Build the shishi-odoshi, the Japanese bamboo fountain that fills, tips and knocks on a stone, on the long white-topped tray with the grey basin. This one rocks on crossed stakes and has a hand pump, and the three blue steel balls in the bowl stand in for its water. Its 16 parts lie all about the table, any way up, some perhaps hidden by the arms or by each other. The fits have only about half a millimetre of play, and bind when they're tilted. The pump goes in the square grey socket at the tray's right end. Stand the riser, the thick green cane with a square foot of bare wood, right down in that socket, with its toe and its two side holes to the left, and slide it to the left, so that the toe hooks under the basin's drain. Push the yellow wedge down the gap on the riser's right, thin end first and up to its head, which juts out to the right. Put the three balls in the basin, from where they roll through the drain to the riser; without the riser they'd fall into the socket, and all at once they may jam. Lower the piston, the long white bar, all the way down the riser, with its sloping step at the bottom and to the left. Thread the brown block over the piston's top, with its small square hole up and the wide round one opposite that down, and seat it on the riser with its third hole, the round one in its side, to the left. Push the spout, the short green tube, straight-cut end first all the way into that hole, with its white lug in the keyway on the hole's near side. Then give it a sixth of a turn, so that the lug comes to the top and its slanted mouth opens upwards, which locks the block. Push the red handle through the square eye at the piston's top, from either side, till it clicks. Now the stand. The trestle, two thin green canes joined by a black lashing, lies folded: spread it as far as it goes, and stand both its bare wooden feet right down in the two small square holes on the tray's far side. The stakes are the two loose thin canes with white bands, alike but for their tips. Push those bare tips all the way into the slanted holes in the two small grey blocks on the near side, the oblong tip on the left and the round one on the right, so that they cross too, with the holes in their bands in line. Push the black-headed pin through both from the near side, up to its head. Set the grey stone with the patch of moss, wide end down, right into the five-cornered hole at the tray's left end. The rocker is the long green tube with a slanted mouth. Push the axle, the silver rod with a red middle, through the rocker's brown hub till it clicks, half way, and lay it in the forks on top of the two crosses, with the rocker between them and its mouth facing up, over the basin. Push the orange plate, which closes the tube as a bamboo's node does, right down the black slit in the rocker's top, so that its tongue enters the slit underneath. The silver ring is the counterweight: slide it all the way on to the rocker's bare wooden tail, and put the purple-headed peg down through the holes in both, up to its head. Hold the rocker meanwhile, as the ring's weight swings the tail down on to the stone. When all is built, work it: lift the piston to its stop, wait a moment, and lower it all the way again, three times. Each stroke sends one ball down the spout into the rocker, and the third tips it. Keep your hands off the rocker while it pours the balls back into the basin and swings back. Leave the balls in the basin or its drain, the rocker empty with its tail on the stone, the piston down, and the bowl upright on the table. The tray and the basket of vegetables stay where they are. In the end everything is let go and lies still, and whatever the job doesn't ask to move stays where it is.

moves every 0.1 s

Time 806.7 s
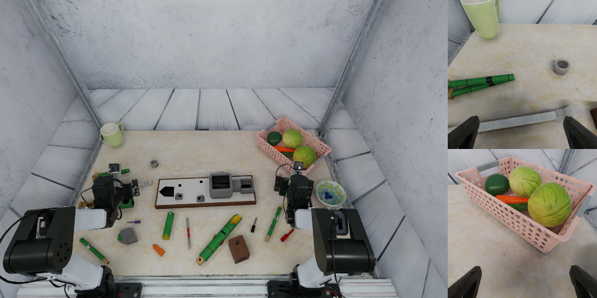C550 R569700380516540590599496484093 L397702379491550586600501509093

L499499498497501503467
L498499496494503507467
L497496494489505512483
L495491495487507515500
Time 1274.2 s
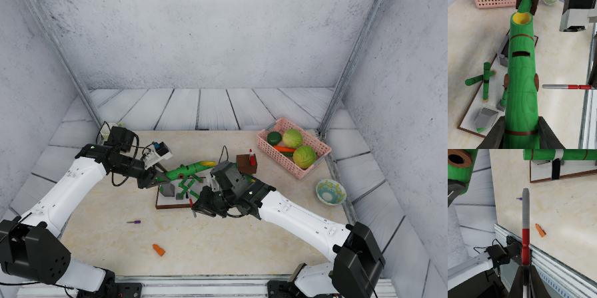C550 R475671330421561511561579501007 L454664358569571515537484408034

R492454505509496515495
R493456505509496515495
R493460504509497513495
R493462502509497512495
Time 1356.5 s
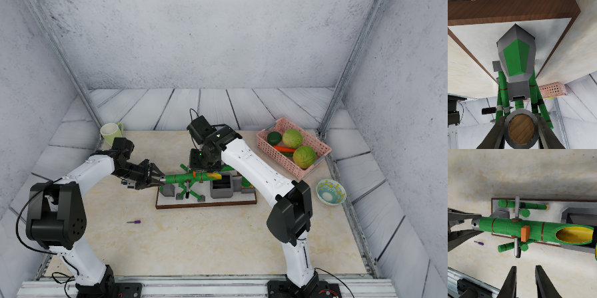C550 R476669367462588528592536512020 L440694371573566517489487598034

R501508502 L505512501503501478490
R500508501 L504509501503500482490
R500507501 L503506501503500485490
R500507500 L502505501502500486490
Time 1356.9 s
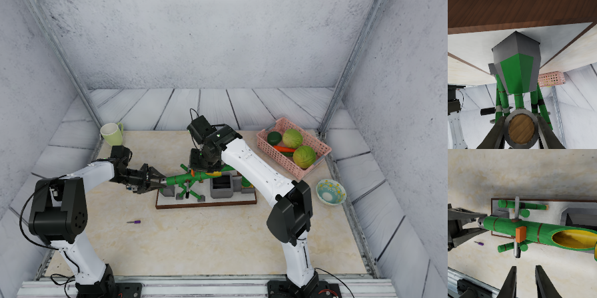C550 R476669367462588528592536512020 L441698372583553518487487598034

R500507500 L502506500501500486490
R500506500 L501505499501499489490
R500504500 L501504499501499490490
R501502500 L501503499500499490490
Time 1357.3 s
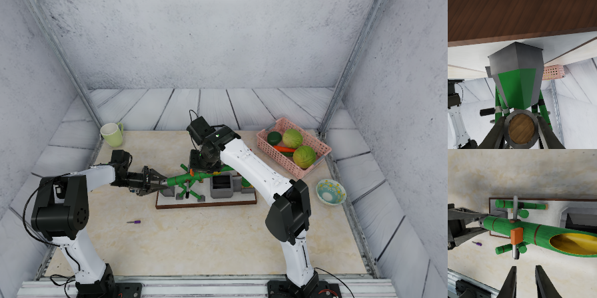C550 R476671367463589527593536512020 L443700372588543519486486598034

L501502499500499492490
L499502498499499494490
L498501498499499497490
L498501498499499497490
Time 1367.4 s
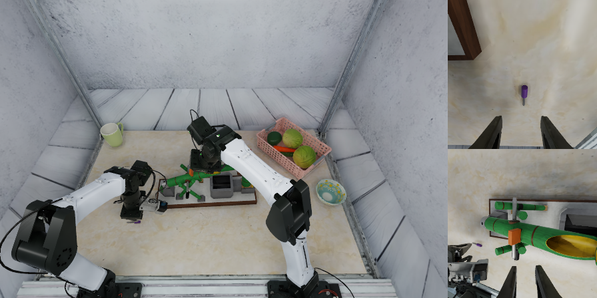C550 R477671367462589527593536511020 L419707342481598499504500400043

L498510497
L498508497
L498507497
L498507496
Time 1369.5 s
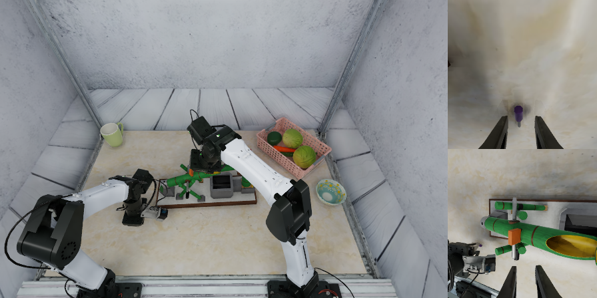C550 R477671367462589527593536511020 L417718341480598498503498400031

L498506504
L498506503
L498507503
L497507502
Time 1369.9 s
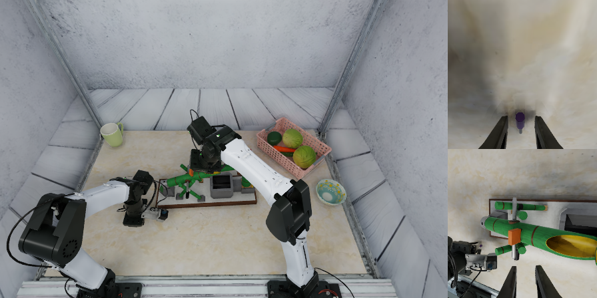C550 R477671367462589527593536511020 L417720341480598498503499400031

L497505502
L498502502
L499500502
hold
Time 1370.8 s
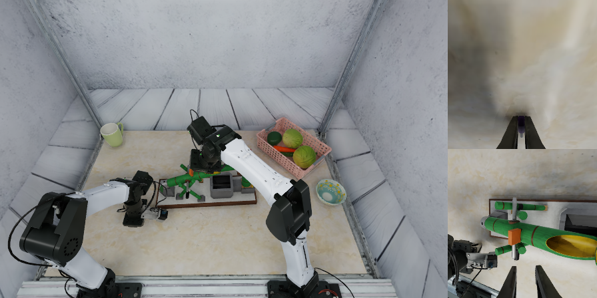C550 R477671367462589527593536511020 L417721341480598499503499400009

L500500500500500500492
L500500500500500500492
L500500500500500500492
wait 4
R498500499502496499500 L500491500
R497501498504491498500 L500482500
R494503496507485496500 L500475500
R492503495510480495500 L500468502
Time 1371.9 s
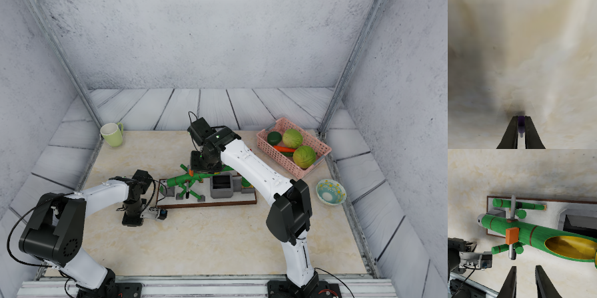C550 R477672367463589526593533517020 L417718341480598497503498400009

R489500496513476495500 L500472502
R486498495515473495500 L500479500
R485498495515472495500 L500487498
R485498496516472495500 L500490499
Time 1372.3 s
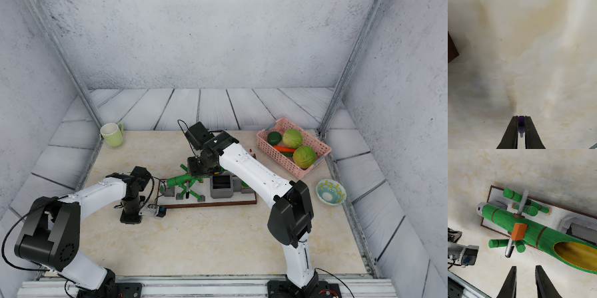C550 R475674365462589527588525541020 L416714341480598497503498400009

R486499496516472495500 L501489503503498499492
R486499496516472495500 L501487506505496499492
R485498496516472495500 L502483511510491498492
R484498497516472495500 L503480516514487497492
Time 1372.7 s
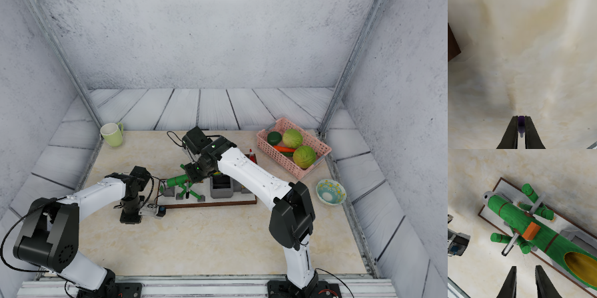C550 R473675363460588527576514564020 L416713341480598499506500400009

R484498496516472495500 L504477520518483496492
R485499496516472495500 L504476524521480494492
R485499495516472494500 L504476525522478493492
R484498495517472495500 L504477525522477492492
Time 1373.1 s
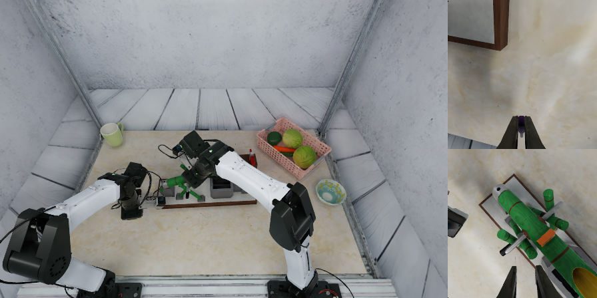C550 R471677362459587527560503580020 L417708346483598511520514403009

R484498495517472495500 L504478523522477491492
R485498495516473495500 L504479522521477491492
R485496496515476496500 L504478523521477490492
R486496497513478496500 L504477526522477489492
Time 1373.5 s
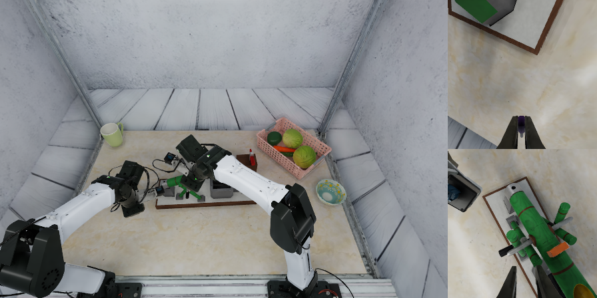C550 R468678361458586529540489591020 L418703351486596524540528413009

R489496498510484498500 L505477526522478488492
R492496499507489499500 L504476526523478487492
R493496499505493501500 L505474526523479485492
R494496498503496501500 L505473527524479485492
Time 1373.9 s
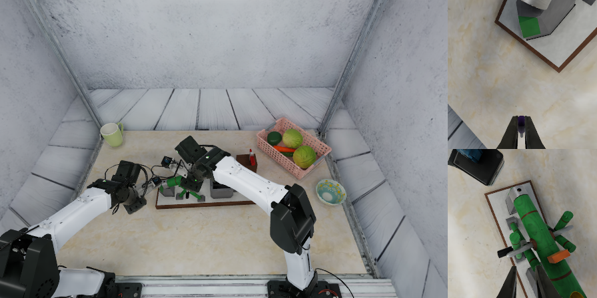C550 R467678361457586529529482594020 L419699356490592538559536428009

R494496498502497501500 L504477522519484488492
R494495498502497501500 L504478522518485488492
R494495498502497502500 L504479521517486488492
R495496499502498502500 L504478520517487488492
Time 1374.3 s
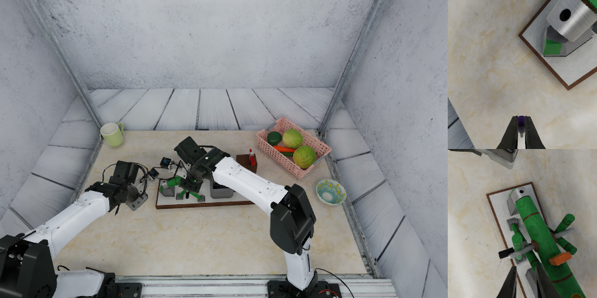C550 R466678361456585529527481594020 L419696361493587549573538443009

R497496500 L503479517514490491492
L502479516514491492492
L502480516513491492492
R500503499 L502479516514491491492
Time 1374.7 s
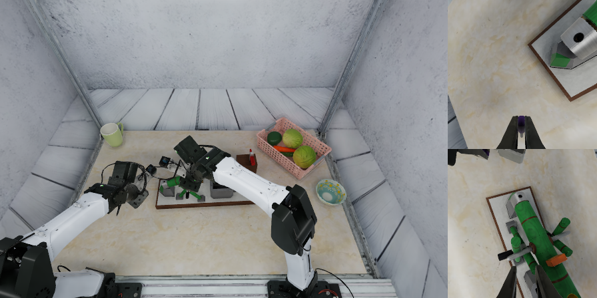C550 R466676361455584531527480594020 L419694363494584554579537451009

R500503499 L502478516514491491492
R500503499 L502478516514491491492
R500502499 L502480514512493493492
R500502499 L501483511511495495492
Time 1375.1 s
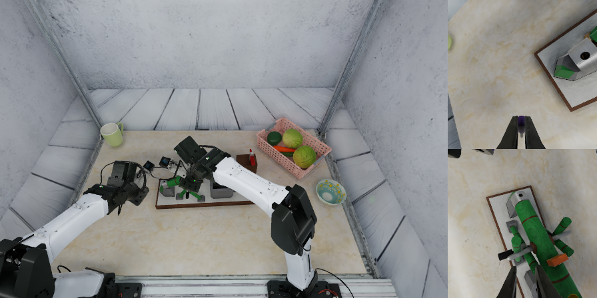C550 R466677361455584530526480594020 L420692365495581559584536458009

L501484509509497496492
L501485508508497497492
L501484509508498497492
L501484509508498497492
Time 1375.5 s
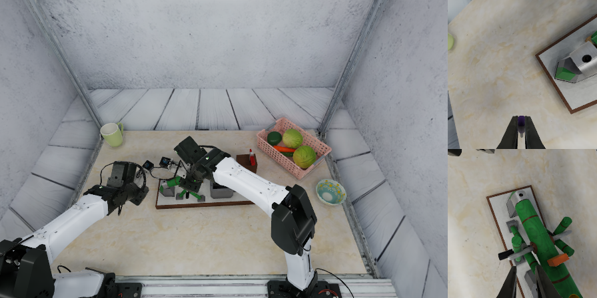C550 R466677361455584530526480594020 L420691366495580560585535460009

L501486507507498497492
L501490505505499498492
L500496503
hold
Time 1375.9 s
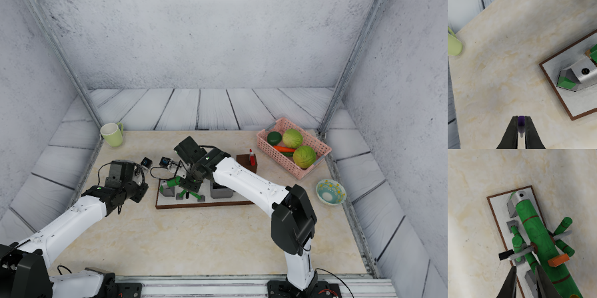C550 R466677361455584530526480594020 L420688368496576565586536463009

hold
hold
L500502499
L500502499
L500502499
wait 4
L501496505504496495492
L502491510509491490492
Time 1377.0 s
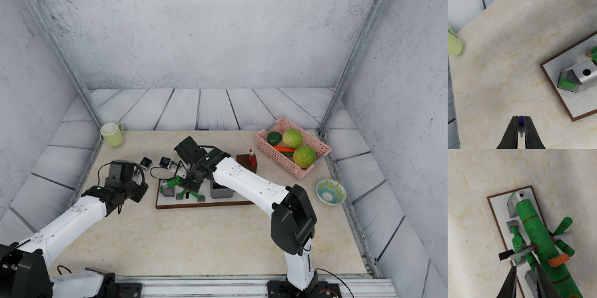C550 R466677361455584530526480594020 L420688368496576565587535465009

L503485516513488485492
L504479519517486482492
L504475522519486481492
L504473523520485479492
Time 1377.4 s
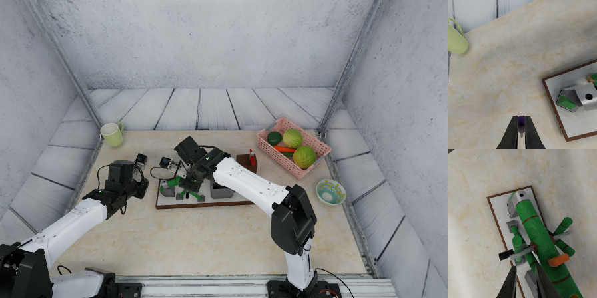C550 R466677361455584530526480594020 L420686371498569572594526478009

L504471524520486479492
L504471524520486478492
L504471523520487477492
L504473523520488477492
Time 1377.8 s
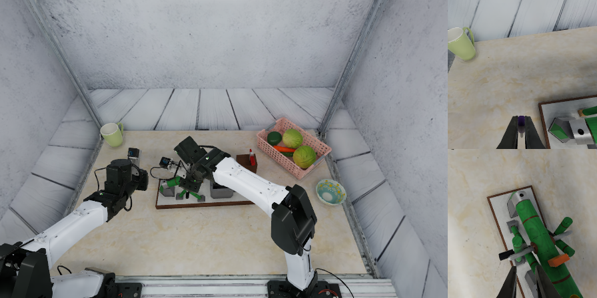C550 R466677361455584530526480594020 L421679377500554584600507495009

L504476522519490478492
L504477521518491479492
L503480517515493482492
L502482514512494485492
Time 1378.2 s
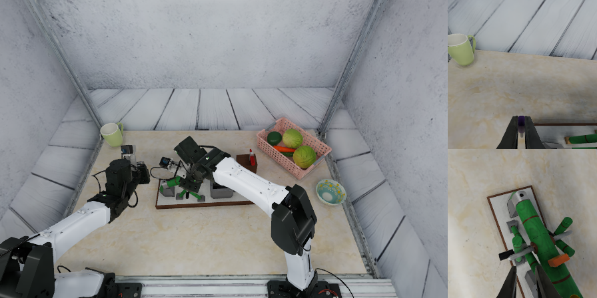C550 R466677361455584530526480594020 L421674382501542591599489503009

L501486510509496490492
L501491507506497494492
L504496501504498495492
L508499496504498494492
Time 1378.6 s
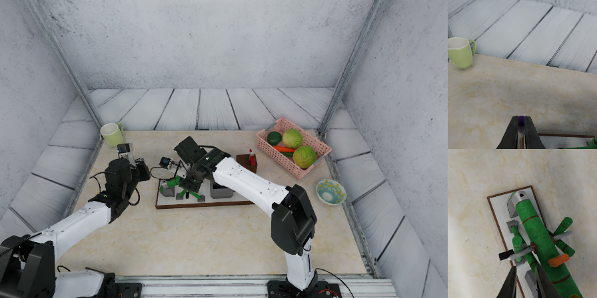C550 R466677361455584530526480594020 L421673383501537593598482506009

L519503485506499490492
L527502478508499487492
L523495482508499488492
L519488487510498487492
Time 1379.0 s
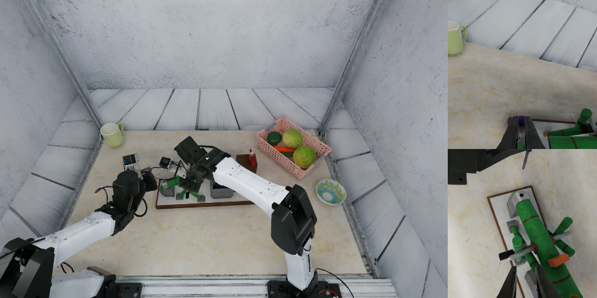C550 R466677361455584530526480594020 L428678376505535593596474505009

L515486489511497487492
L514490489509498488492
L511490492507499491492
L506486498507498493492
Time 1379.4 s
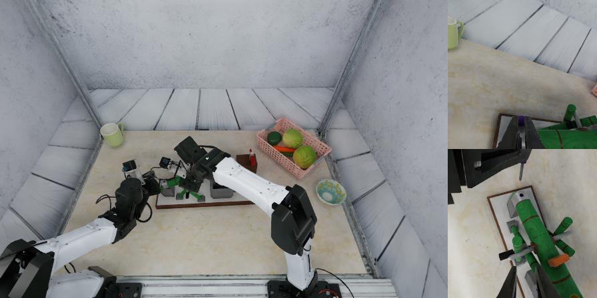C550 R466677361455584530526480594020 L432678373507530595594465505009

L504487499506498495492
L504490499504499496492
L506497500503500497492
L507501500503500498492
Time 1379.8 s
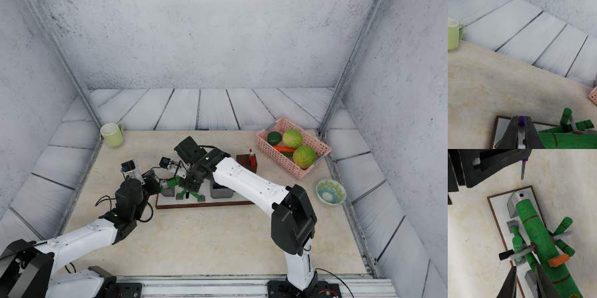C550 R466677361455584530526480594020 L432677373506528596592462505009

L508503500
L508506500
L507505501
L507504501
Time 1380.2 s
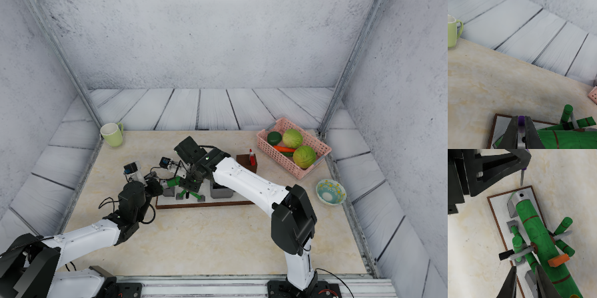C550 R466677361455584530526480594020 L433680373506527596592462505009

L507504501
L507504501
L506501501
L505499500
